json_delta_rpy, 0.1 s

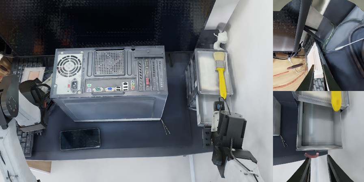R 221 -303 144, 49 -19 -85, -5 -98 18, 42. L 453 361 62, 81 28 -51, -34 -49 -80, 23. Camera 43 -28 952, 38 -1 -93, -2 -100 0

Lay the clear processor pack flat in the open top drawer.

{"right": {"position": {"x": 1.6, "y": 1.6, "z": 15.4}, "rotation": {"roll": 1.2, "pitch": 0.3, "yaw": 0.1}, "grip": 0.46}, "left": {"position": {"x": 0.8, "y": 1.2, "z": 4.9}, "rotation": {"roll": 0.3, "pitch": -0.6, "yaw": -0.3}, "grip": 0.00}}
